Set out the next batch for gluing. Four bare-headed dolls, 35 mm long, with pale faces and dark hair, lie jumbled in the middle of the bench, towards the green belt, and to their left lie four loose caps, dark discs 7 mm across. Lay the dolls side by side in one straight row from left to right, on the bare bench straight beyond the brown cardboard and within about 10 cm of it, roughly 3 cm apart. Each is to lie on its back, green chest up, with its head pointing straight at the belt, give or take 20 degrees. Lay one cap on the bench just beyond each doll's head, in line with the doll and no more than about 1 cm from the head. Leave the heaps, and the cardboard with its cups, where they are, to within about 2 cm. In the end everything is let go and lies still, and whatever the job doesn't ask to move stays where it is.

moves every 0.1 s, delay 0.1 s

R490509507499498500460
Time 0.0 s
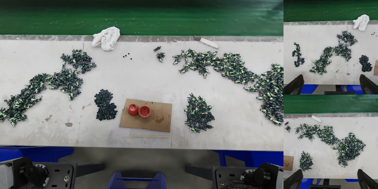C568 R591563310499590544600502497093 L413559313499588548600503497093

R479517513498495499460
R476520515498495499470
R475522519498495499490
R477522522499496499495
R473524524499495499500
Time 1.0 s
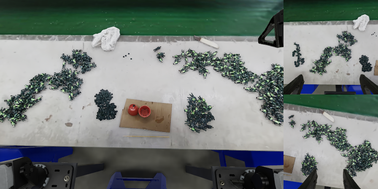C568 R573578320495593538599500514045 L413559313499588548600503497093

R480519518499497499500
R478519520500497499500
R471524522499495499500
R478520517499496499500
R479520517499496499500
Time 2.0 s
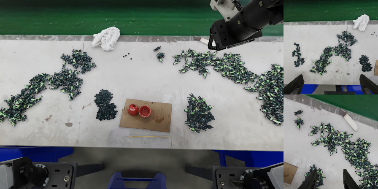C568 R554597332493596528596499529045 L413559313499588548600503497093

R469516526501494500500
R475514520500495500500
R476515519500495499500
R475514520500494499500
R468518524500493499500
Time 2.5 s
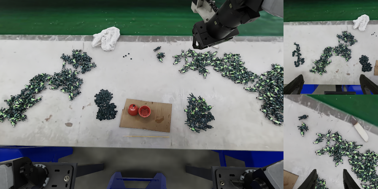C568 R545604338492596525593498536045 L413559313499588548600503497093

R475515518500494500500
R476517516499494499500
R475516518499493499500
R468520522499492499500
R475518513498493499500
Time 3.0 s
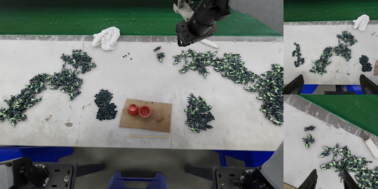C568 R535612346491597524591498542045 L413559313499588548600503497093

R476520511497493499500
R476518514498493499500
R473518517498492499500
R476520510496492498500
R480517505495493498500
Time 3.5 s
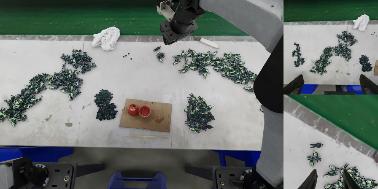C568 R525620354490597523587497549045 L413559313499588548600503497093

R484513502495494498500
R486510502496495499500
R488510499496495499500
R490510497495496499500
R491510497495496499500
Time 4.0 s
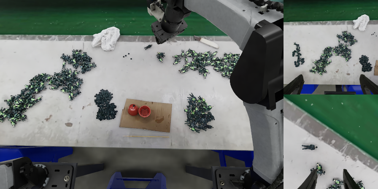C568 R519623358490597521585497553045 L413559313499588548600503497093

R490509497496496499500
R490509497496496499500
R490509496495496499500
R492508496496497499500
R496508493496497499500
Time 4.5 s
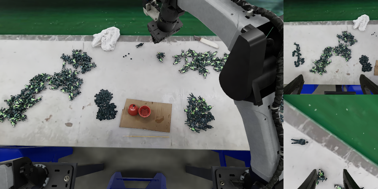C568 R516625360490597520583497555045 L413559313499588548600503497093

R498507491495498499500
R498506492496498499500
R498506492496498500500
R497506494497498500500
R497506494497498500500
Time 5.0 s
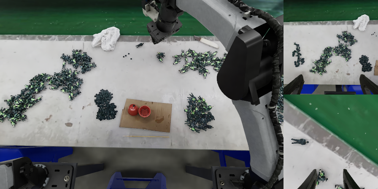C568 R516625360491598519583497556045 L413559313499588548600503497093

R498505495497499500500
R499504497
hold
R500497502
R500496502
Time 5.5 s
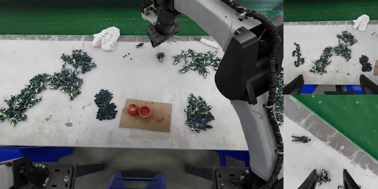C568 R515628358491598515582499557045 L413559313499588548600503497093

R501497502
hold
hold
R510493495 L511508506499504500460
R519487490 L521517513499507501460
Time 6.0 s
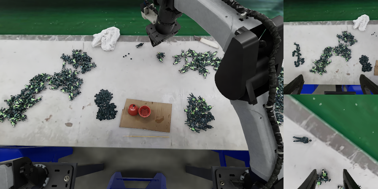C568 R515627358490598515582499557045 L413560313499588548600503497084

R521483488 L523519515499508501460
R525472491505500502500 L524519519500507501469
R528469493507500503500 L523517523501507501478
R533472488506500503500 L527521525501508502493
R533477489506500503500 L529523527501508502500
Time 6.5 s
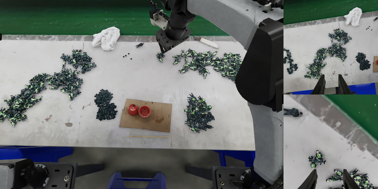C568 R525626350493599510582500557045 L424568317505590543598503483024

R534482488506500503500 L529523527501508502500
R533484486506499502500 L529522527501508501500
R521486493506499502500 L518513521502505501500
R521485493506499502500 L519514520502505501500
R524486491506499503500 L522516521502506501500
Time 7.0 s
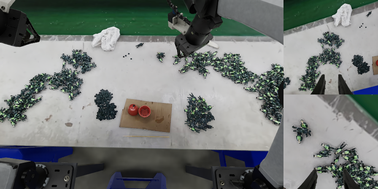C568 R538623343492599512582500557045 L436578324509591540595504469023

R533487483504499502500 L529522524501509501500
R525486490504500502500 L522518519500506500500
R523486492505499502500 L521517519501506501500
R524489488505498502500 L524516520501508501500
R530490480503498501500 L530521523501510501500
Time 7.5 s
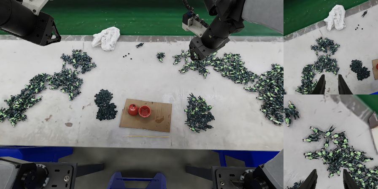C568 R548621337491599513582500557045 L445585330512592537592504461023

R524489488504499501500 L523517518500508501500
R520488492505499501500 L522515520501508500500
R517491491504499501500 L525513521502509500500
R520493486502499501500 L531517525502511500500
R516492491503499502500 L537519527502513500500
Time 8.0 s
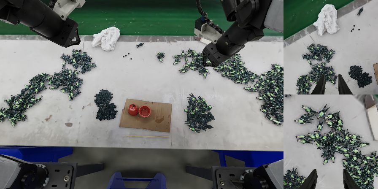C568 R557619331491599513582500557045 L454595335513594532587504451023

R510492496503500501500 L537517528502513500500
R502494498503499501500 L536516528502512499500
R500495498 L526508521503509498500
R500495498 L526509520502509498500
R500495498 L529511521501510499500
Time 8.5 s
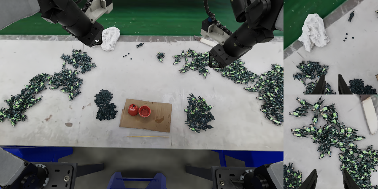C568 R561619330491599514582500557045 L466605342516595528579505439023

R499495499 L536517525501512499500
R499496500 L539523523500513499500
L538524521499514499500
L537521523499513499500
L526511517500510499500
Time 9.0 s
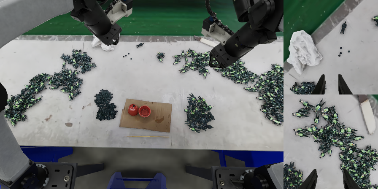C568 R561617330490598516582499557045 L478614350518595524570505429023

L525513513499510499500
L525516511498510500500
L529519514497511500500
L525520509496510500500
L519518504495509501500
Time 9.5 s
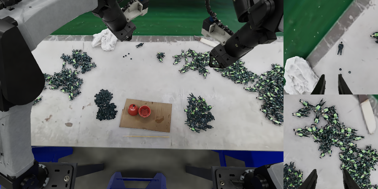C568 R561617330490598516582499557045 L489620358521595523562505422023

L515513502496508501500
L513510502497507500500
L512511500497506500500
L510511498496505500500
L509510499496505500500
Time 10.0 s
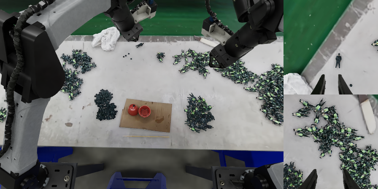C568 R561617330490598516582499557045 L494625361522596520556505417023

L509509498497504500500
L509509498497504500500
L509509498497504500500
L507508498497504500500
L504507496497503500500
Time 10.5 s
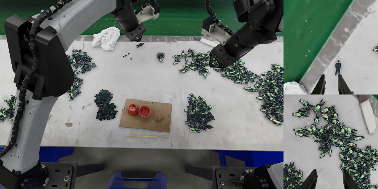C568 R561617330490598516582499557045 L497627363522596519554504416023

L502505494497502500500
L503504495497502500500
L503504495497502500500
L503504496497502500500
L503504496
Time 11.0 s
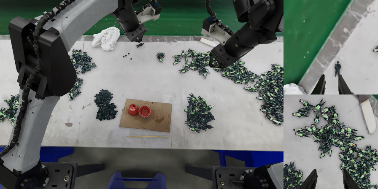C568 R561617330490598516582499557045 L497628362522596518553504415023

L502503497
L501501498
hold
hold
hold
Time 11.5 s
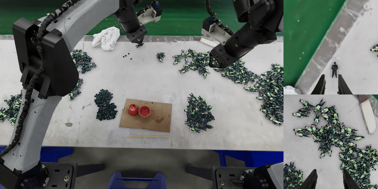C568 R561617330490598516582499557045 L497628361522596515551502414023

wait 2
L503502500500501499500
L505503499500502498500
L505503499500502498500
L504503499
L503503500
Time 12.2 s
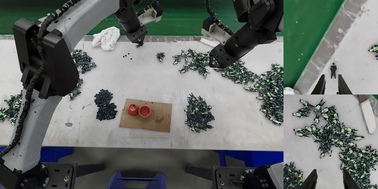C568 R561617330490598516582499557045 L498629361523596514550501414023

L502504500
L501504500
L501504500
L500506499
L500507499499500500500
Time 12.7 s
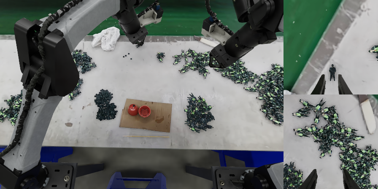C568 R561617330490598516582499557045 L498630361524596514550500413023

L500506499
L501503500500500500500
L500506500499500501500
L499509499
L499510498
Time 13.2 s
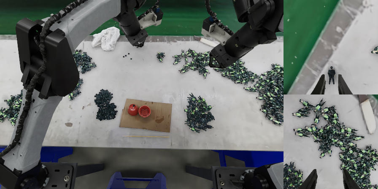C568 R561617330490598516582499557045 L498633360523596513550499413023

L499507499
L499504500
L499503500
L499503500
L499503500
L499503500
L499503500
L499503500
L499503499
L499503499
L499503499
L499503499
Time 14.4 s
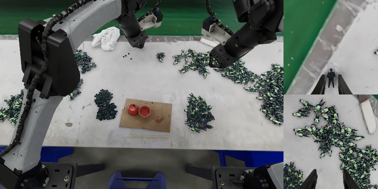C568 R561617330490598516582499557045 L498634360523597512550499413023

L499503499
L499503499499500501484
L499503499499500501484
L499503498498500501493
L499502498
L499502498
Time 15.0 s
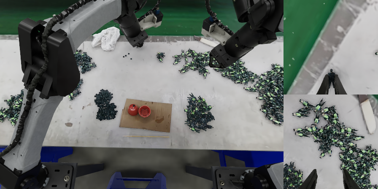C568 R561617330490598516582499557045 L499634360523596513550500413012

L499502498
L500485500502500499490
L502469503505500497490
L502470503505500497490
L502471503505500497490
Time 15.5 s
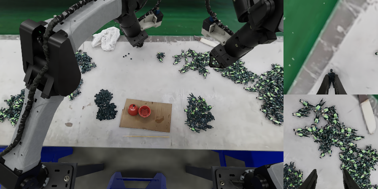C568 R561617330490598516582499557045 L499634360523597512550499413012

L501471503505500497490
L501471503505500497490
L502471503505500497490
L502471503505500497490
L502472504505500497490
L502475504504500497490
L502484503503500498490
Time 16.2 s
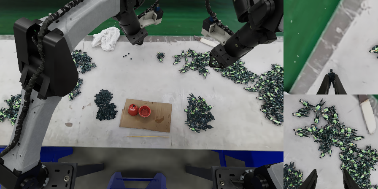C568 R561617330490598516582499557045 L499629361524596515550501413012

L501495501
hold
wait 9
L501496494497498496490
L501490488495496493490
L502483484491494487490
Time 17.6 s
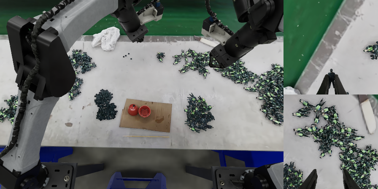C568 R561617330490598516582499557045 L499627360526595514550500413012

L505474485490491482490
R491497497504497506515 L506470488489489479490
R481495494507494512515 L504472488488488478490
R472491493511491518508 L504476486486487478490
R466485499515489521500 L505478484486488477490
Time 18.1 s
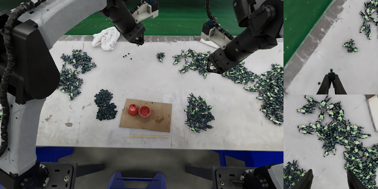C568 R559618326485598516581503559059 L500621352543590504556477420012

R462484502517488523500 L507478484486488476490
R461484503518487524500 L508476485487488476490
R459483503518486524500 L509475486487488476490
R458481503519486524500 L509475486487488476490
R458479504520486524500 L509476486487488475490
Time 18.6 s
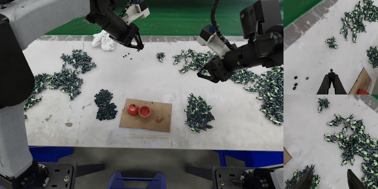C568 R549616322460588526572513568059 L500616343563577495557449436012

R458478503520486525500 L508478486487488475490
R459477503520486525500 L508478487487488475490
R459476502520487525500 L508478488488489475490
R459474501520487525500 L508477488489489475490
R459472501520487526500 L508477488489489475490
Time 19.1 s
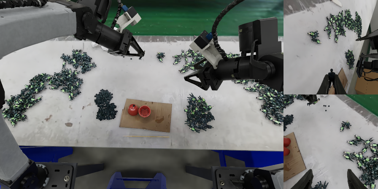C568 R536615318435569532558518579059 L501613333581558493550424458012

R460470501520487526500 L508477489489489475490
R461469501521487526500 L508477491489489474490
R461470500520487526500 L508476491490489474490
R461472500520487526500 L508474491491489474490
R472476502516491520500 L507473498496492480490
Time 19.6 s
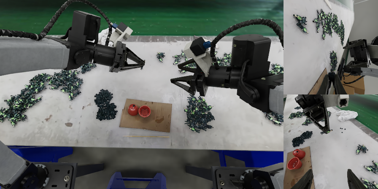C568 R524611316416543532543517589059 L502612324594535498534408482012

R474475502516492518500 L507470499498493481490
R476474503516492518500 L508470498499493482490
R476479501514492517500 L506476493497494483490
R483483500511494513500 L505480497498495487490
R486481501511495512500 L503482501500495488490
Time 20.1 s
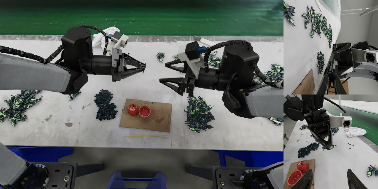C568 R515608316407524529532514594059 L503608320598517504517402495012

R487481501511495511500 L502488502499494490490
R486487501510495510500 L501495499497494491490
R486489500509495509500 L502498499496495492490
R487488501509495509500 L502498499497495492490
R487487502509495510500 L501497499497494492490
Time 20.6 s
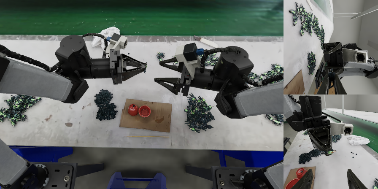C568 R511607316404513526527510596059 L504604317600506506506400499012

R489486503509496508500 L501498501498494494490
R492486502508497507500 L500499503499495496490
R494485502508498505500 L500499505500496497490
R496488502506498504500 L500502505500497498490
R496492502505499503500 L500504505500497499490
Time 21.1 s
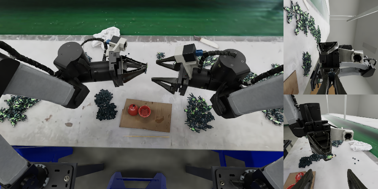C568 R509605316403506524524508597059 L504602316600501509501400501012

R496493502504499503500 L500505505500497499490
R497495502503499502500 L500505504
R498497501 L500502502
R499498501
hold
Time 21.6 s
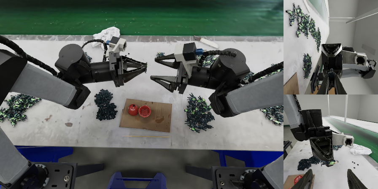C568 R508603316403503523523504597059 L504603317599500511500400501012

hold
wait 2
R499501500
R498501500
R494501500500499500500
R492501501500498500500
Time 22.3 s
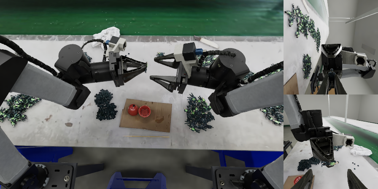C568 R507603316403503522522504597059 L504603317599500512500400501012

R493501502
R494501502501499500500
R494501501500499500500
R494502501
R493501502501499500500
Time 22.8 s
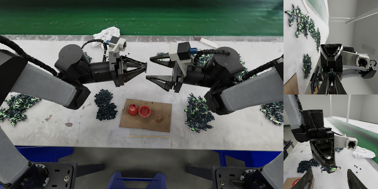C568 R504603317402502519519503598059 L504603317599500512500400501012

R493501503501499500500
R495501503
R498500501
hold
hold
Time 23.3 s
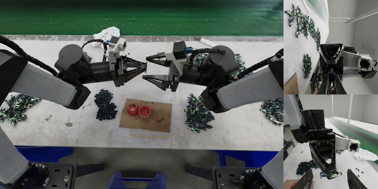C568 R502603317402502518518502598059 L504603317599500512500400501012

hold
R501501501500500500467
R501501501500500500467
R501501501500500500482
R500501500500500500494
R500501500500500500494
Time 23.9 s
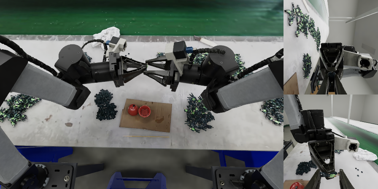C568 R502603317402502518518503598033 L504603317599500511500400501012

R500501500500500500494
R500500500500500500504 L500500501500500501514
L500499501500500500512
L500499501500500500510
L500498501
L500498501
L500498501
R502500500 L494498500500498500500
R503500499 L488498500499497500500
R507500499499502499500 L477498498498494501500
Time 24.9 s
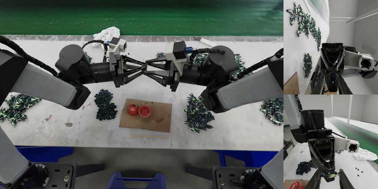C568 R502603317402502518518503598033 L504604317599501511501400503024

R511500498499503499500 L468495498498492501500
R512504498498502491500 L466495501498492508500
R511506499499501484500 L469496504497493514500
R509508500500500478500 L472500504496495520500
R507516499498499474500 L472510502492495524500
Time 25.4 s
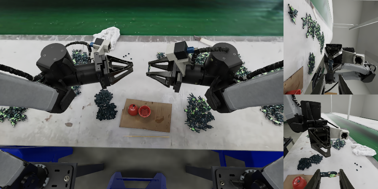C568 R504603317402509519519502598033 L493602317597509521508400505024

R508526499495499471500 L472520502488495526500
R510531497493500469500 L470523501487495527500
R512532495493500468500 L469524498486495528500
R512529492494499468500 L467521497487495528500
R512527490495498468500 L467518496488495528500
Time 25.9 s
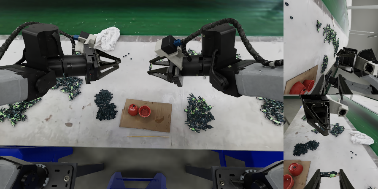C568 R505608319410539517518497598033 L483604321588539527536408515024

R513524490495498469500 L466515495489495528500
R514522490496498469500 L465513495489495527500
R515523491496499469500 L464511495489495527500
R515525490495499468500 L464509496490495527500
R517528490494499468500 L464509496490495527500
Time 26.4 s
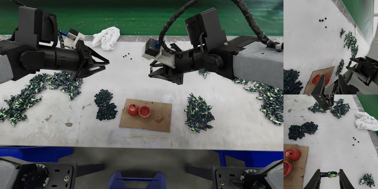C568 R506613319427567515514493599033 L472608323569567526562426527024

R518527491494499467500 L463511496489494527500
R519525491494499468500 L462514496488493527500
R519522492495499468500 L462514496488493527500
R520521491495499468500 L461512496488493527500
R521520491495499468500 L462510497489493527500
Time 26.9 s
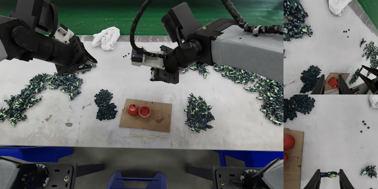C568 R508620319454588511509493599033 L461611325543587523579451537024

R521519491495499468500 L462509496489494527500
R522518491495499467500 L462508496489494528500
R523516491495499468500 L462507495489494527500
R522512490495499475500 L471505494491495521500
R521507489496500483500 L481502491493496514500
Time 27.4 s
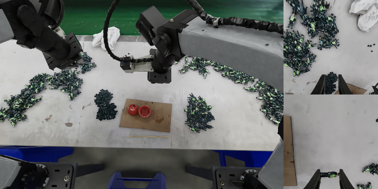C568 R509626320485599508504492600033 L450614327513598517586480546024

R520503489496501489500 L488500491495497508500
R515501491496501492500 L493499493496498505500
R511501492497501494500 L495498495497498503500
R510501493497501495500 L496498496498498502500
R509501493497501495500 L497499496
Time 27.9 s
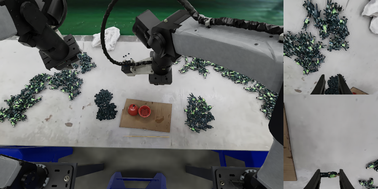C568 R512627319494600507503493600033 L446614326505599514587489548024

R508507493496501495500 L498500497
R506511494496501495500 L500500498
R504513495496500496500
R503512496496500497500
R502510497497500498500
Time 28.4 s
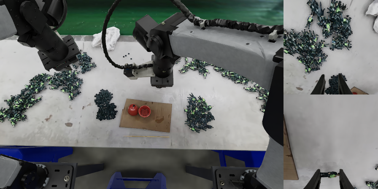C568 R515630317499600503503497600033 L446614325504599512586491549024

R501509497
R501509497498500498500
R501509497497500498500
R501508497
R500505498
